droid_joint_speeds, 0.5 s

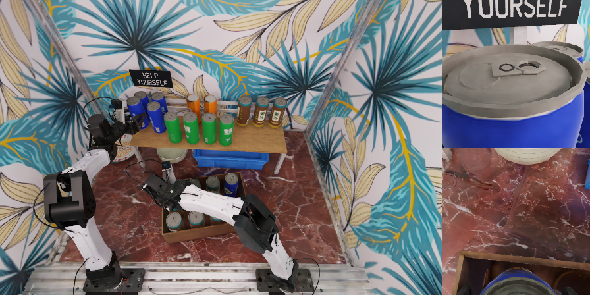R joints 64 120 102 -41 31 39, 304 121 136, 64 16 -75, 27 -96 2, 63. L joints 8 111 81 30 36 0, 578 287 287, 88 -47 -2, -47 -88 1, 57. Camera -98 -59 896, 63 -2 -78, 0 -100 2

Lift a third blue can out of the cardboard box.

[0.00, 0.00, 0.00, 0.00, 0.00, 0.00, 0.38, 0.00, 0.05, -0.09, 0.14, 0.00, 0.00, 0.53]
